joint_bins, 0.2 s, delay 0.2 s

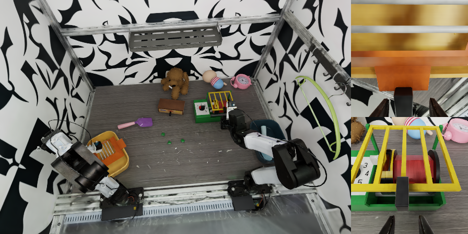R joints 14 74 25 16 13 7, 354 -251 112, 85 -2 -53, -1 -100 2, 26. L joints 46 85 57 -64 0 107, 155 480 91, -3 -2 -100, -86 -52 4, 44. Camera -181 50 940, 56 -3 -83, -8 -100 -2

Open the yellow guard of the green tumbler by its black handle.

129 128 129 126 129 129 47 128 128 128 128 128 128 127
